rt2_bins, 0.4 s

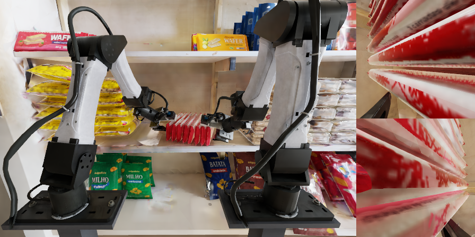R 374 -180 41, 75 34 -56, 64 -21 74, 65. L 462 36 50, 44 -69 -57, -62 22 -75, 66. Camera -266 -9 298, 96 0 -29, 0 -100 -1

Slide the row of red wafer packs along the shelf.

0 128 148 134 137 124 146 76 114 107 132 118 131 111 76
